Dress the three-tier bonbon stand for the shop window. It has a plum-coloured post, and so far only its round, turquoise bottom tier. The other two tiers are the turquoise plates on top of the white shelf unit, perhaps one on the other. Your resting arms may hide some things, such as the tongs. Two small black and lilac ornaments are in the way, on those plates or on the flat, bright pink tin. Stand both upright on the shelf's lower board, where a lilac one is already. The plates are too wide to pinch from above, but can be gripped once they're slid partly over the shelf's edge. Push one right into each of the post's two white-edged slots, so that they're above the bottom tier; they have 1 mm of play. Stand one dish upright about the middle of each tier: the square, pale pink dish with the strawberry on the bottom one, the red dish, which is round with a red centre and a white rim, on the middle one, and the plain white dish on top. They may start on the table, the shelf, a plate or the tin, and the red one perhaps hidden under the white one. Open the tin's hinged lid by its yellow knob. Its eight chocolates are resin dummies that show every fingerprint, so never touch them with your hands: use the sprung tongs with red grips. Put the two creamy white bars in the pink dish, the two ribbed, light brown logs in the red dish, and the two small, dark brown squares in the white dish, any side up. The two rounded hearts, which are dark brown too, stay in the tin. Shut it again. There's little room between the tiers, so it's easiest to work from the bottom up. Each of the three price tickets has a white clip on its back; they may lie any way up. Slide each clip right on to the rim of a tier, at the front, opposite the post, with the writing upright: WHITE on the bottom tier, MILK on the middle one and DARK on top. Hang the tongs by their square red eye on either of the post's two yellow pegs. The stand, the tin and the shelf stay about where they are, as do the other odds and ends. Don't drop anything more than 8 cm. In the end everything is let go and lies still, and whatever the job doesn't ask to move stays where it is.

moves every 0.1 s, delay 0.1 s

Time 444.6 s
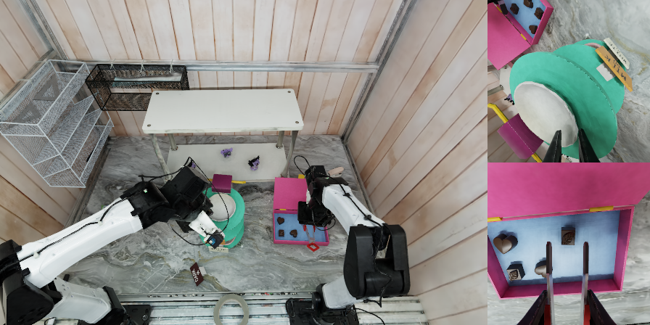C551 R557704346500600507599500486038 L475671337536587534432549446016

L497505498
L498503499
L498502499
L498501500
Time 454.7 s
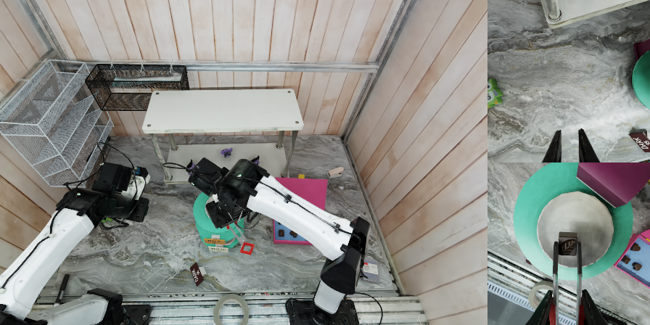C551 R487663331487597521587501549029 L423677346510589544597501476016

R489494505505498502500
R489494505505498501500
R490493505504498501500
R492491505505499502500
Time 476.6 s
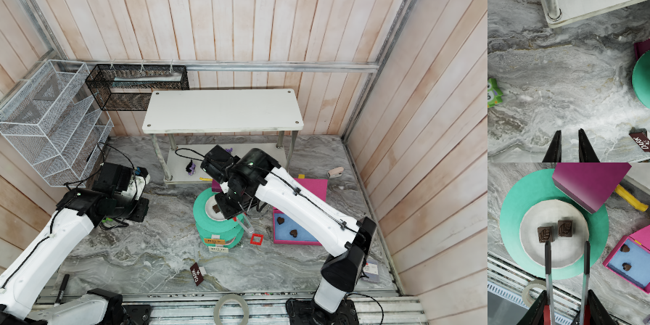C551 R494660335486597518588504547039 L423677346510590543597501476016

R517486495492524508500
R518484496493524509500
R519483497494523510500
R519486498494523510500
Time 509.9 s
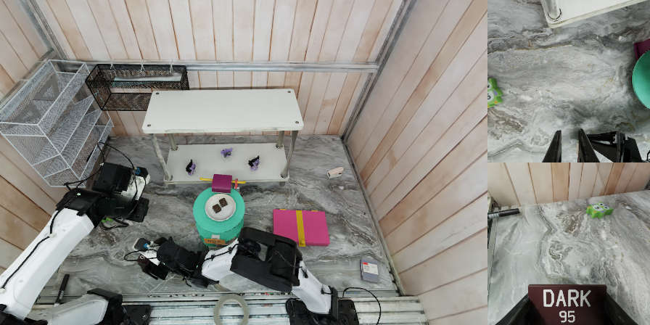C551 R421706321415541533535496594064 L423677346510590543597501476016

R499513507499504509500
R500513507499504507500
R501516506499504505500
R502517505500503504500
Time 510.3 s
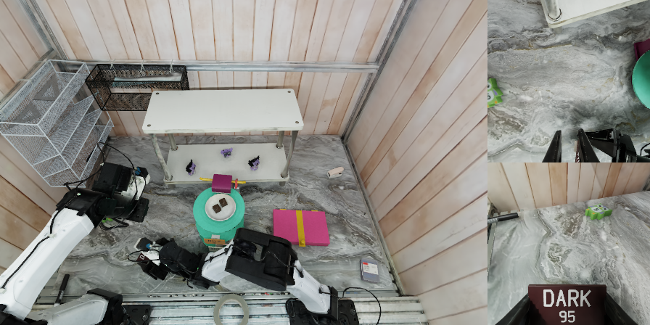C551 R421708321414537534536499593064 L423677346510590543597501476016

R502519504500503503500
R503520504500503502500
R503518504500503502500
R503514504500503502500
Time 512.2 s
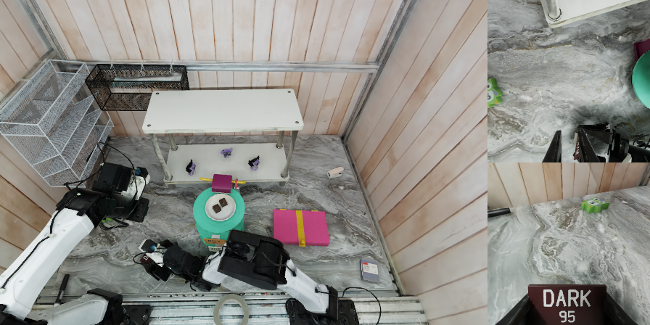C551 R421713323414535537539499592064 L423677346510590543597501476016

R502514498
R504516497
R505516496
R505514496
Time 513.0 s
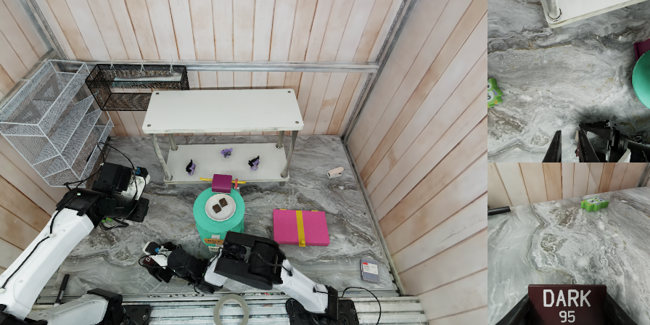C551 R422716322413531537539500592064 L423677346510590543597501476016

R508524495499499496500
R508525495498499495500
R507524495498499493500
R507524495498499493500
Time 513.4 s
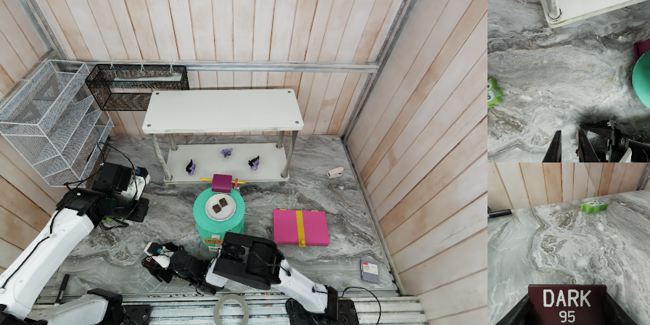C551 R423716322412529537539500592064 L423677346510590543597501476016

R507525495498499492500
R507525496498499492500
R507525496498499492500
R507524497498499492500
R507524496498499492500
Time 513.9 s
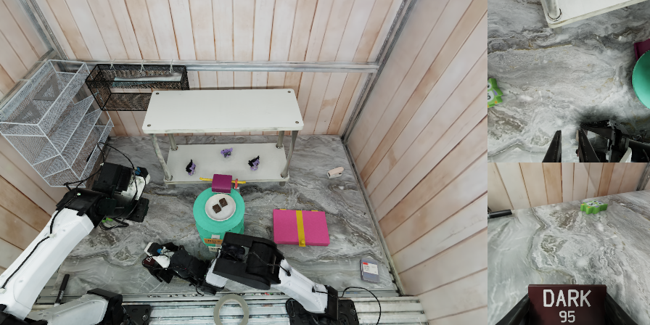C551 R423716322412528537539500592064 L423677346510590543597501476016

R507523496498499492500
R507523497498499492500
R507523497498500492500
R510525496497500491500
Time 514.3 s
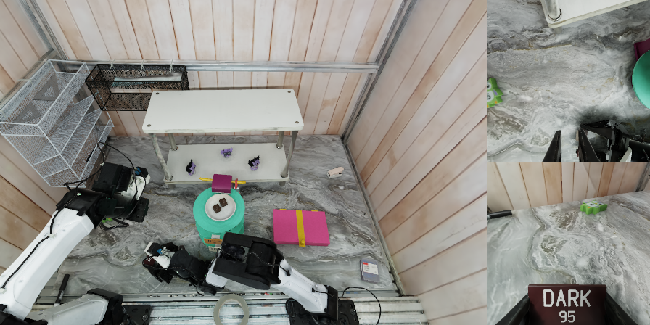C551 R423716322412528537539500592064 L423677346510590543597501476016

R512527495497500489500
R514529495497500488500
R515529494497500488500
R517531493496500486500
R519533493496500485500
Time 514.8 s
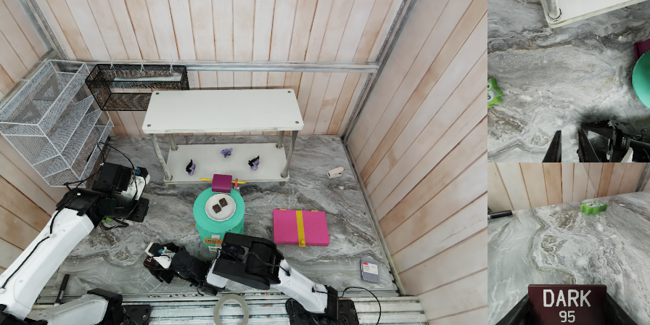C551 R424716322411527537539501592064 L423677346510590543597501476016

R520534492496500484500
R520535492496500484500
R519534492496500484500
R517534493496500484500
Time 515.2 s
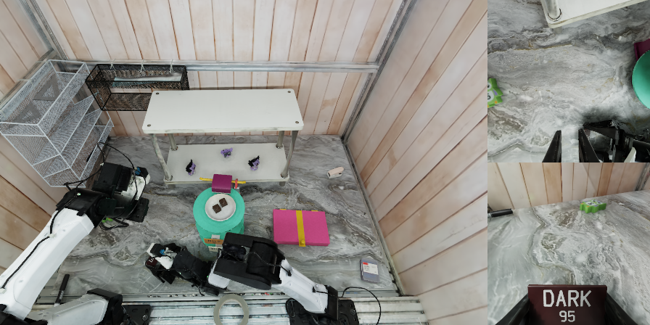C551 R425716322412528537539500592064 L423677346510590543597501476016

R516534493496500484500
R515534493496500484500
R515534493496500484500
R515534493496500484500
R515534493496500484500
R515534493496500484500
R515534493496500484500
R515534493496499484500
R517537493496500483500
R518539492495500483500
R520541492495500482500
R521544492495500481500
R522546491495500480500
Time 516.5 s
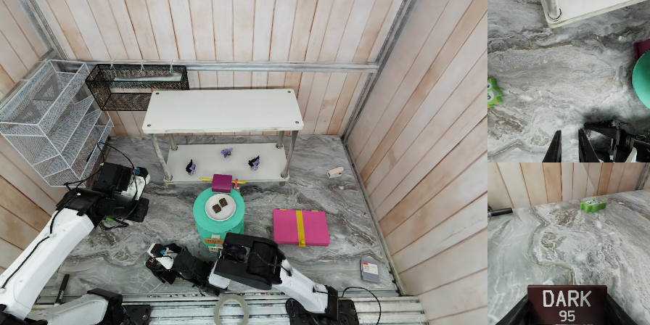C551 R425716322412528537539500592064 L423677346510590543597501476016

R523548491495500480500
R524550491494500479500
R525552490494499478500
R524551490494500479500
R524551491494500479500
R523550491494499479500
R523550491494499479500
R523550491494499479500
R523550491494500479500
R523550491494500479500
R523550491494500479500
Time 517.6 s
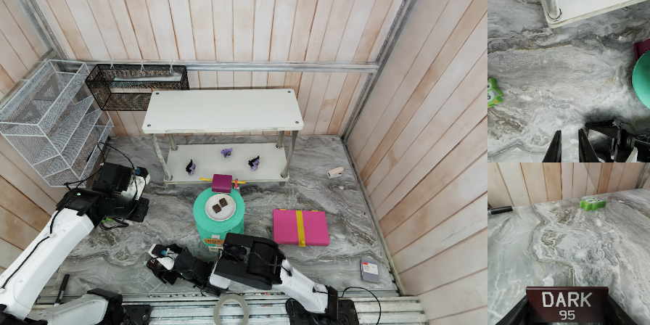C551 R426717321412529537539500592064 L423677346510590543597501476016

R523550491494500479500
R523550491494500479500
R524553491494500478500
R525555490494500478500
R527557490494500478500
R528559489494500477500
R528560489494500477500
R529563489494500477500
R530565488494499476500
R531567488494499475500
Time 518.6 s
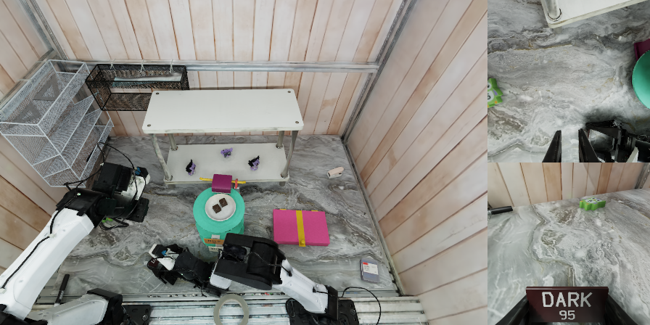C551 R426717321412528538539500592064 L423677346510590543597501476016

R530567488493499475500
R529567488493499475500
R529567488493499475500
R529567489493499475500
R529567489493499475500
R529567489493499475500
R529566489493499475500
R529567489493499475500
R529566489493499475500
R529566489493499475500
R528566489493499475500
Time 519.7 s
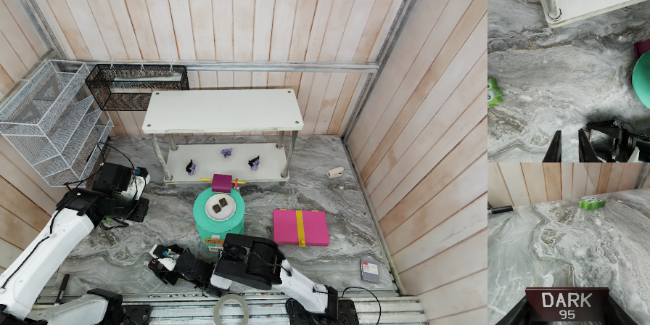C551 R427717321412528538539500592064 L423677346510590543597501476016

R528566489493499475500
R528566489493499475500
R500500500500500500500
hold
R501503499
R502505499
R505512499499500495500
R508519498498500491500
R510524497497500489500
R513530496497500486500
R515533496496500484500
R518538495496500482500
R520542494495500480500
R521545494495500479500
R523545493495500479500
R525545492495500479500
R527546492495500478500
R528547491495500478500
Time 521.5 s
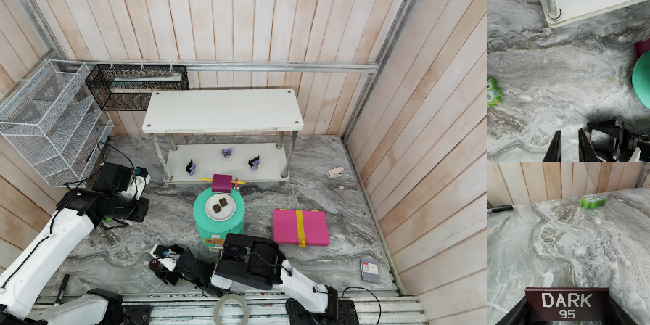C551 R428717321412529537539500592064 L423677346510590543597501476016

R528548491494500478500
R529549491494500478500
R529549490494500478500
R529549490494500478500
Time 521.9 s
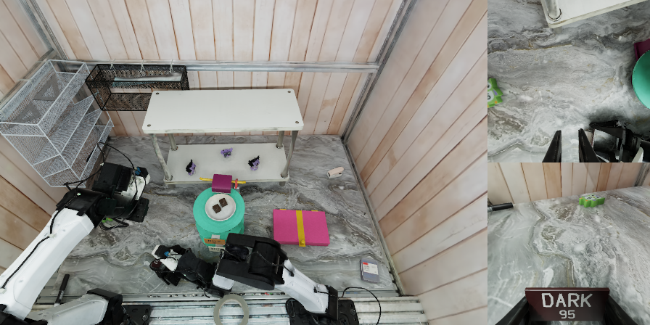C551 R429717320412530537539500592064 L423677346510590543597501476016

R528549490495500478500
R526548491495500478500
R525548491495500478500
R525548491495500478500
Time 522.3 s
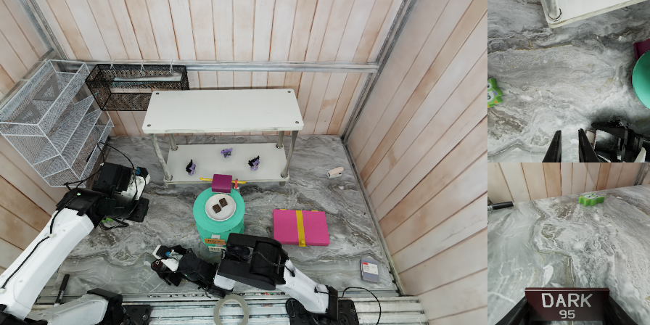C551 R430717320413531537539500592064 L423677346510590543597501476016

R525548491495500478500
R525548491495500478500
R525548491495499479500
R525548491495499478500
R524548491495499479500
R524548491495499479500
R525548491495499479500
R525549491495499479500
R526549490495499479500
R527549490495499479500
R527550490495500479500
R527550490495500479500
R528551489495499478500
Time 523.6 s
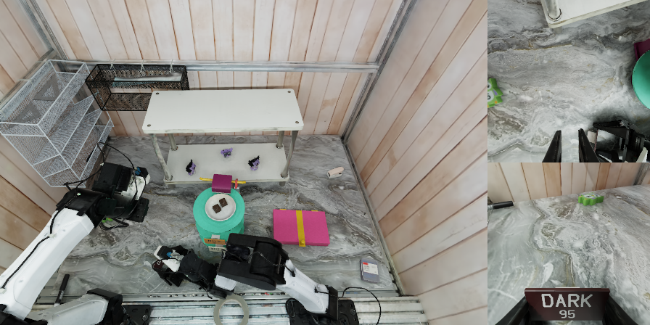C551 R431717320412530538540500592064 L423677346510590543597501476016

R528551489495499478500
R528551489495499478500
R526551490495499478500
R526551490495499478500
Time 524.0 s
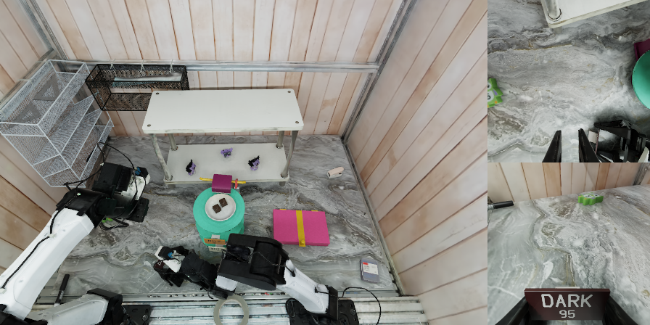C551 R432717320412530538540500592064 L423677346510590543597501476016

R525551490494499478500
R525551490494499478500
R525551490495499478500
R525551490495499478500
R525551490495499478500
R525550490495499478500
R525550490495499478500
R525550490495499478500
R525550490495499478500
R525550490495499478500
R526550490495499478500
R526550489495499478500
R527550489495499478500
R527549489495499478500
R527549489495499478500
R527549489495499479500
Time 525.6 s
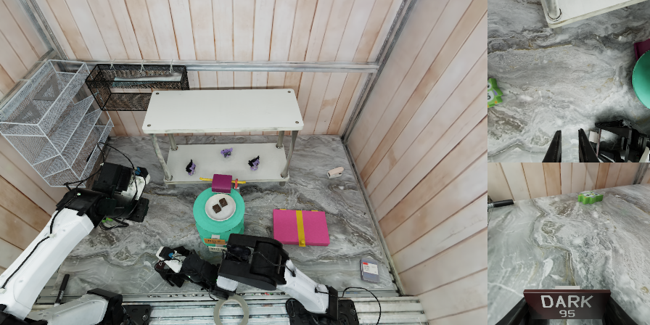C551 R432718319413531538539500592064 L423677346510590543597501476016

R527549489495499479500
R527549489495499479500
R527549489495499478500
R526549489495499478500
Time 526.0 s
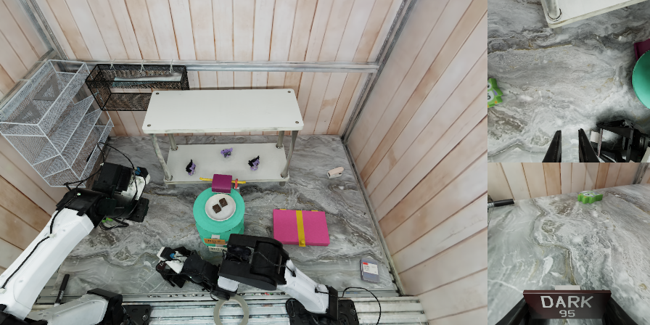C551 R433718319412530538539500592064 L423677346510590543597501476016

R525549489495499478500
R525549489495499478500
R525549489495499478500
R525549490495499478500
R524548490495499479500
R524548490495499479500
R524548490495499479500
R524548490495499479500
R523547490495499479500
R523547490495499479500
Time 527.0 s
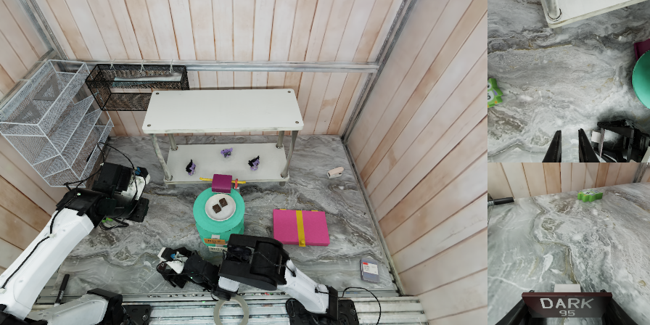C551 R434718319413531537540501592064 L423677346510590543597501476016

R523547490495499479500
R523547490495499479500
R524546490495499479500
R524546489495499479500
R525546489495499479500
R526546489495499479500
R527546488495499479500
R527546488496499479500
R525546489496499480500
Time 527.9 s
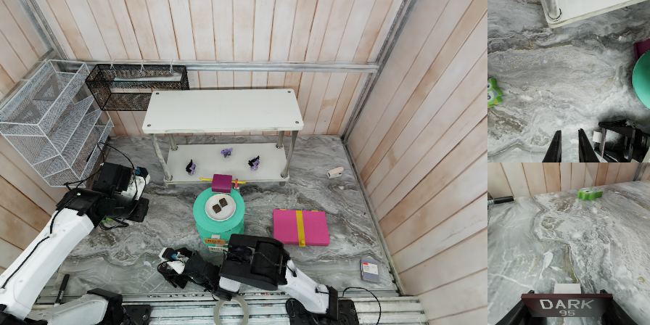C551 R435718319413532537540501592064 L423677346510590543597501476016

R524546489496499480500
R520539491496499483500
R517533492497499485500
R514528493498499488500
R511522494498499490500
R508517496499499492500
R506513497499499494500
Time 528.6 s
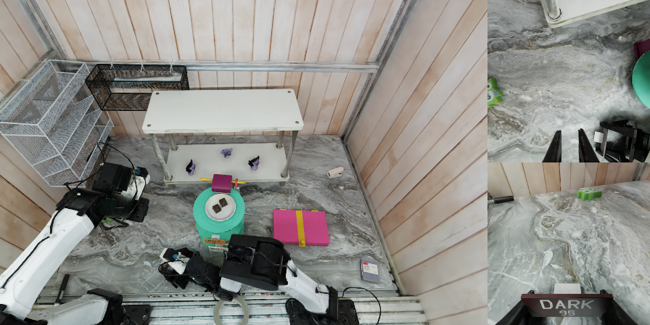C551 R435718319413532538540501592064 L423677346510590543597501476016

R504510498500499495500
R502507499500499496500
R502508499500499496500
R502508499500499496500
R502508498500499496514
R502508498500499496514
R502508498500499496509
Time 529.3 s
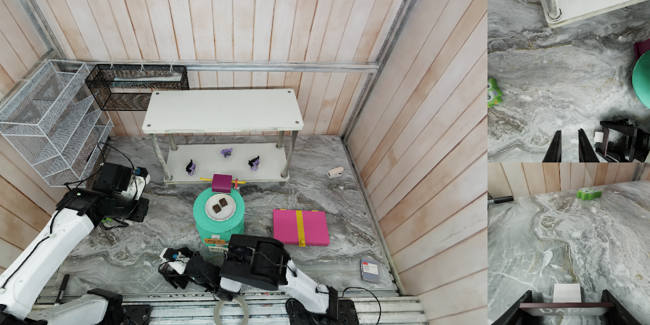C551 R435718319413532538540501592076 L423677346510590543597501476016

R502508498500499496500
R502508498500499496500
R502508498500499496500
R502508498500499496500
R502508498500499496500
R502507498500499496500
R502507498500499496500
R502508498500499496500
R502508498500499496500
R502508498500499496500
R502508498500499496500
R503502498500499495500
R505496497499499494500
R507487497499499494500
R509478496500499495500
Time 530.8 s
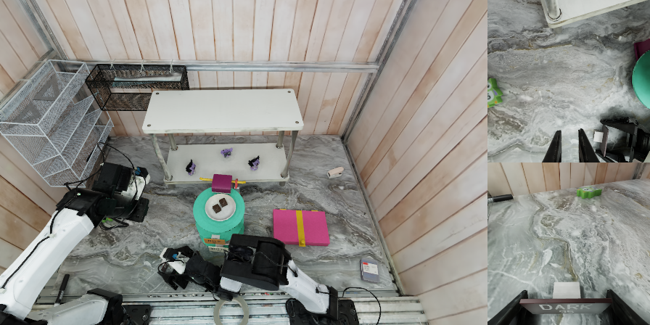C551 R437719318414536537540500592077 L423677346510590543597501476016

R512469496500502498500
R514463496500504500500
R516463491499510499500
R516464486498516498500
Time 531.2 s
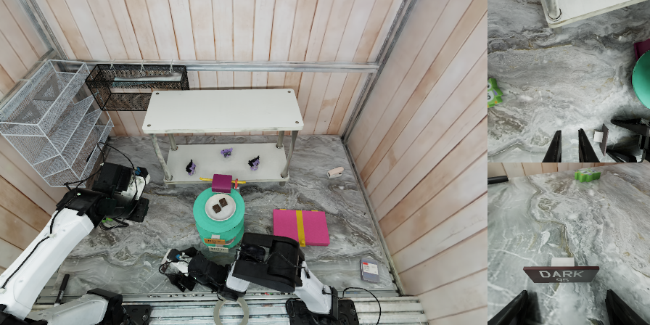C551 R445719316420547538542498591077 L423677346510590543597501476016

R515460480497518500500 L503508492498500500508
R518458479496518501500 L506516483495499501508
R520459486496516502500 L510525474493500502505
R519460493496514503500 L513529469492501502500
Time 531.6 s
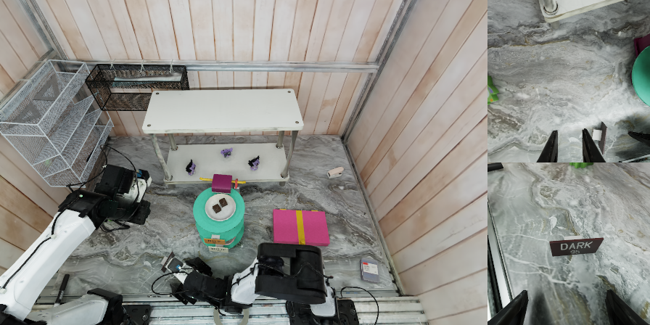C551 R451714306430555545552496585077 L425681342511591540597500475023

R517463496497512505500 L511528470493501502500
R518465496497511505500 L511528470493501502500
R519466495496510505500 L513529471494501502500
R518464496496510505500 L514529472494501502500
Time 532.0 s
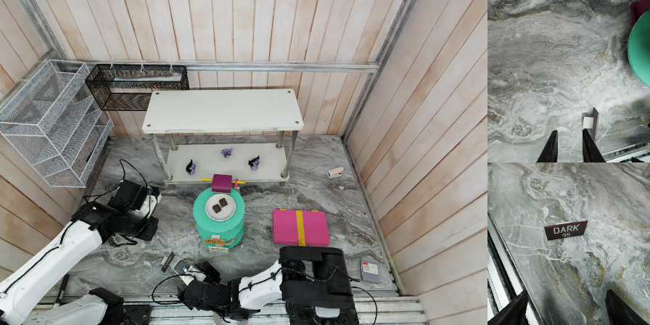C551 R459711304437561549559496581077 L431691332511595531595499469023

R518464498496510506500 L513529474495502502500
R520465499497509505500 L513529476495503502500
R521468499497509505500 L513529477495504502500
R526467500496509504500 L509529477494505503500
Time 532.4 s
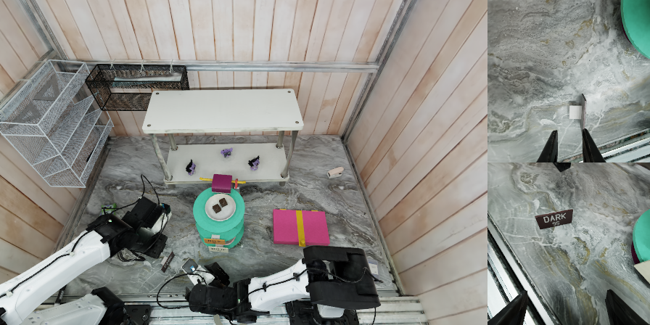C551 R467707303443565550564497576077 L436700322511597523593499463023

R530467500495510503500 L505531478493506505500
R536467502495510502500 L501523485495504505500
R540469503494510501500 L499513492497502503500
R529475503496508502500 L498504499
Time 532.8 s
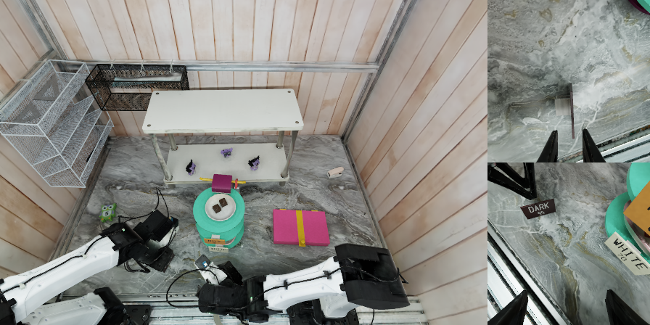C551 R478701302450570551570498572077 L437707317508598516590500457023

R530478505496508501500 L498503499
R532479507495507499500 L497503498
R526478506496506501500 L497503498
R527475510494505502500 L497503498
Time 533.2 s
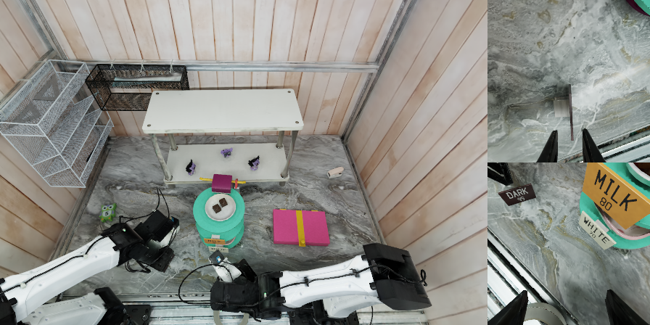C551 R489699304458576551574496567077 L438707317509598517590499457023

R529475511493505502500 L497502498
R522476510494504503500 L498502499
R521472512495503504500 L498501499
R520471515495502504500
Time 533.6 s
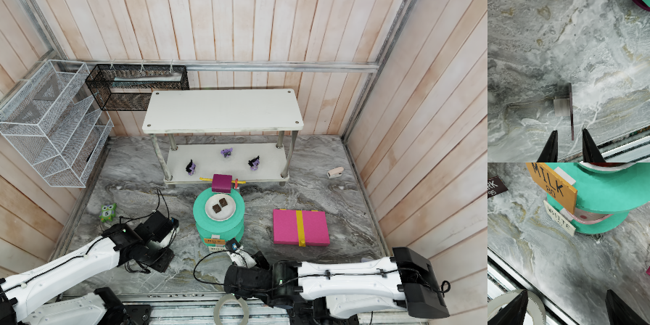C551 R500697307466581548578496562077 L437708317508598516590500457023

R512471513496501505500
R511466517498501507500
R511466519498500507500
R508468518499501508500
